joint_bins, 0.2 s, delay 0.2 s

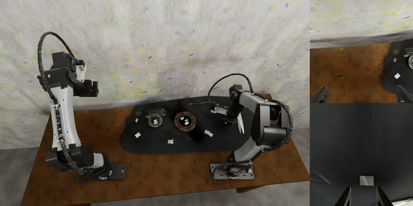R joints -5 94 54 -50 0 -63, 262 -336 30, 0 0 -100, 85 -53 0, 37. L joints 14 77 99 -85 5 12, 270 358 310, 47 2 -88, 1 -100 -1, 93. Camera -200 49 929, 55 1 -84, 0 -100 -2

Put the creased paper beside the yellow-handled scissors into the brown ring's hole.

128 129 129 128 128 128 103 128 128 128 128 128 128 255
